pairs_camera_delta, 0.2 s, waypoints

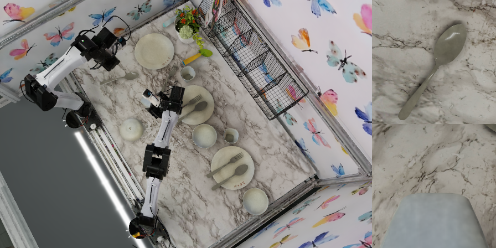R -166 -99 1445, -67 -19 72, 50 -83 25, 70. L -325 -273 1357, 17 6 98, 71 68 -16, 0. Camera 1445, 0 -23 -97

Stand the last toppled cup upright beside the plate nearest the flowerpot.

R: position x=+2 y=-7 z=-11 rotation rx=+1.8 ry=+0.4 rz=-0.1 grip=-5 | L: position x=+0 y=+0 z=+0
